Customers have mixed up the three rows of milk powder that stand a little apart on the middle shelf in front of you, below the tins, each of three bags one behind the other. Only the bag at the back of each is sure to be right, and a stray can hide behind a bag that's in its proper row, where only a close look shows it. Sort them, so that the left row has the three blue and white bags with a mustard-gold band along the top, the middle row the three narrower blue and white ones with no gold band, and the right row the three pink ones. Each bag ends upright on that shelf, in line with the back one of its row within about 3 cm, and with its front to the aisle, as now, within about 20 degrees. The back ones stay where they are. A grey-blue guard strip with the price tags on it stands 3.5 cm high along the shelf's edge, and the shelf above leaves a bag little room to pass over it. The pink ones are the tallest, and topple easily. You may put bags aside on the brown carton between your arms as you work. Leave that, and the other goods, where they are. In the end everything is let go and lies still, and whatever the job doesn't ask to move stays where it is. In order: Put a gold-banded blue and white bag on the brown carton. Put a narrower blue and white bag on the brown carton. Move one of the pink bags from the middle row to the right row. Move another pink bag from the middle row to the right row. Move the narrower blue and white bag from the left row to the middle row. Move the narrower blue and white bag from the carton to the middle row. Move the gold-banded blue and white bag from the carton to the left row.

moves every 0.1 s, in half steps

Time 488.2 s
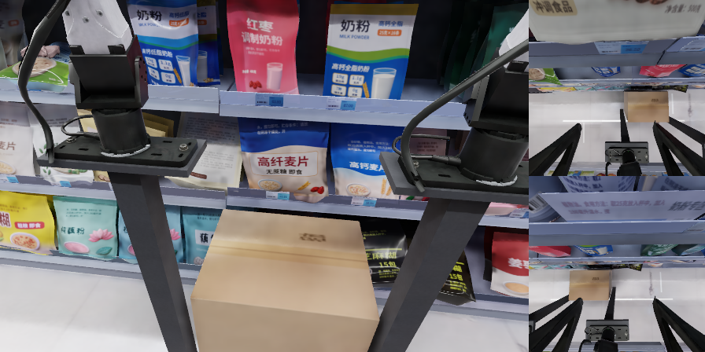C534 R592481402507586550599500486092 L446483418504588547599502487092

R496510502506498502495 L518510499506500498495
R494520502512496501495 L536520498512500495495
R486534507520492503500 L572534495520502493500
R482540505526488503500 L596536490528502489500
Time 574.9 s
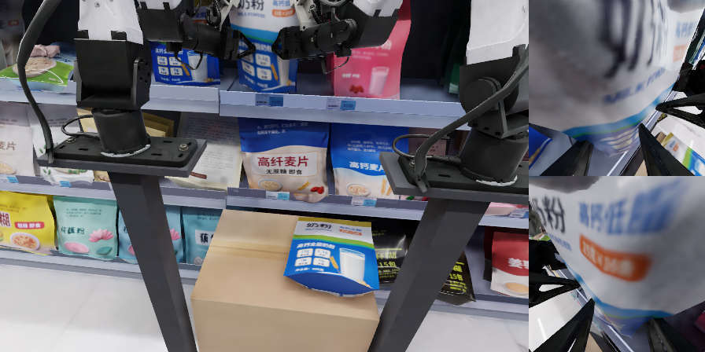C534 R511536446449527582585504552060 L490537448574525563566496425054

R407426532519458511500 L591466520503538488500
R403442516507458514500 L590482502492538490500
R400456498497460518500 L589496484484538491500
R397470480493460518500 L587510464480538491500
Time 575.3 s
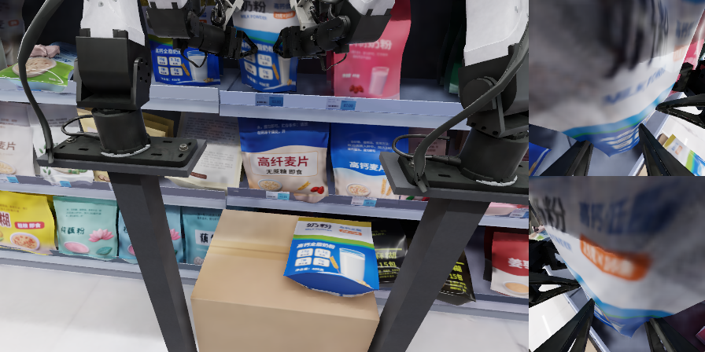C534 R511540454449532580585507552060 L491540456573530561566491425054

R397480473491460518500 L584518456480536491500
R400488460495462516500 L582524444484536491500
R406492452501462516500 L579524434489536488500
R406476456507462516500 L579506438495536488500
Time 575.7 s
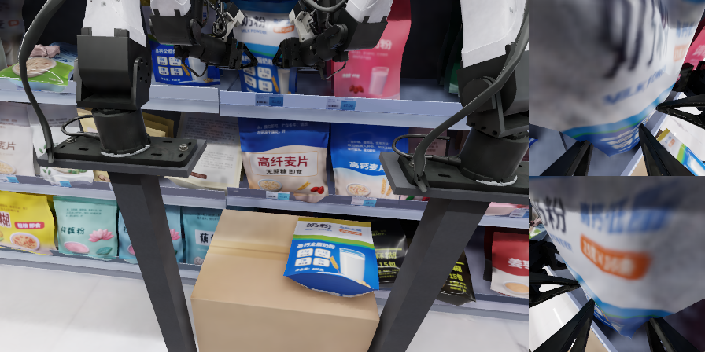C534 R511547453448538577585512551060 L491547455573535558566485427054

R406466456509462516500 L579496438497536488500
R406466454505462514500 L579496436495536488500
R406466452505462514500 L579496436496536490500
R406466452505464516500 L579496436496538490500
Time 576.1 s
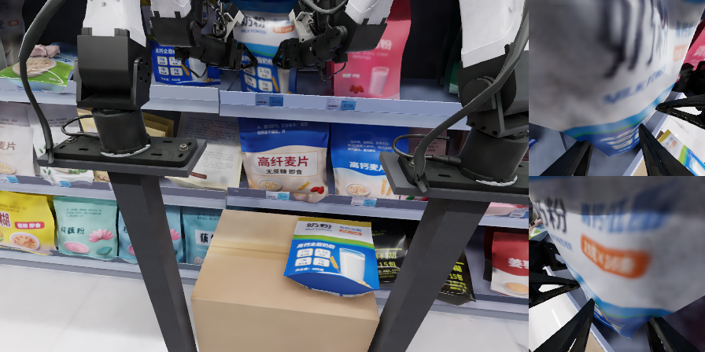C534 R511547454448537577585511551060 L491547455573535559566485427054

R406466452505464516500 L579496436496538490500
R406466452503464514500 L579496436496538490500
R406466452503464514500 L579496436494536490500
R406466452503462514500 L579496436494538490500
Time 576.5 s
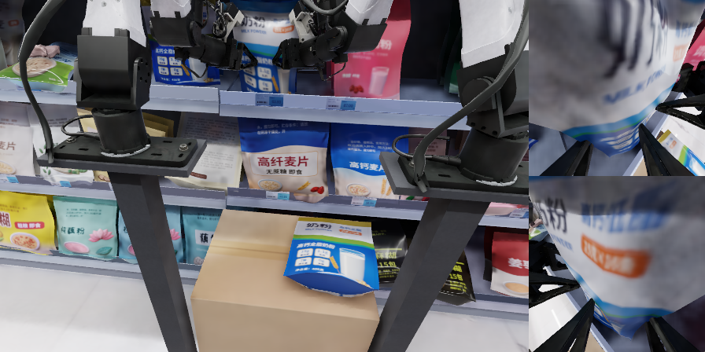C534 R511547454448537577585511552060 L491547455573535559566485427054

R440458467505474514519 L548486452498528492525
R473450481507484512519 L515476467500518494525
R511460481504494508511 L477478475500506496513
R553470486504506504500 L435482485500492502500
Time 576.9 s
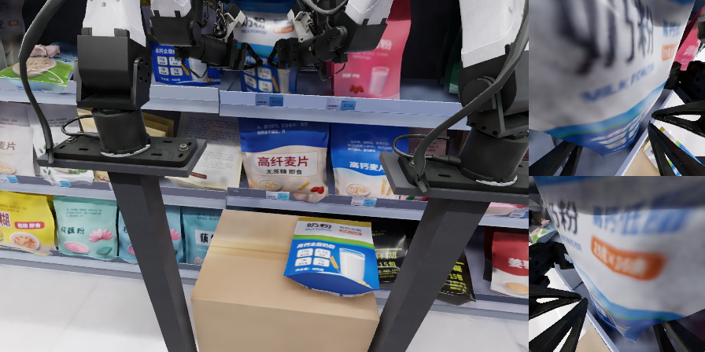C534 R510546451445536575583513554078 L491548452576535554563481424078

R565468465504508504500 L425478469502492502500
R566466451504510504500 L420468461508492504500
R535456420508510502500 L445454432518490503500
R506448398514512503500 L468448407524486505500
